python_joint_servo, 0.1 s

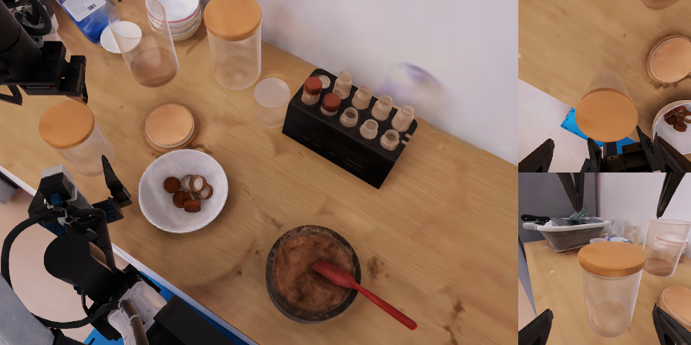R joints 72 142 83 57 33 0, 283 335 93, 77 63 -2, 63 -77 1, 91. L joints 22 113 116 -88 0 2, 355 378 185, 7 4 -100, 35 -94 -2, 91. Camera 114 -34 703, 40 14 -91, 33 -94 0
right.servo_j([1.249, 2.483, 1.457, 1.001, 0.570, -0.005])
right.gripper.move(0.091)
left.servo_j([0.383, 1.972, 2.017, -1.538, -0.006, 0.038])
left.gripper.move(0.091)

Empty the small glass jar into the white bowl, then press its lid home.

right.servo_j([1.256, 2.447, 1.426, 1.010, 0.601, 0.003])
right.gripper.move(0.092)
left.servo_j([0.381, 1.940, 2.038, -1.536, 0.002, 0.035])
left.gripper.move(0.092)
